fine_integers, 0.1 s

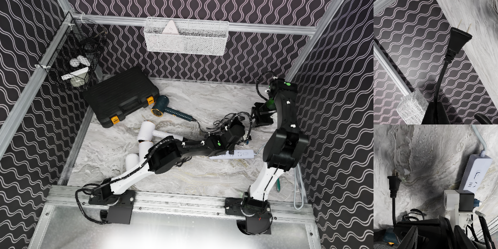R 351 -316 181, 1 26 -97, -99 -14 -5, 42. L 402 -242 146, 96 -25 -16, -1 53 -85, 4. Camera -163 -30 988, 51 2 -86, 7 -100 1
35109,-31584,18125,-22201,19073,2350,4227,40188,-24154,14575,-7015,16883,-9346,440

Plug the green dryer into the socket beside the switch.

38449,-31289,18098,-22927,19451,856,4234,39988,-24449,13803,-6884,16833,-9349,0
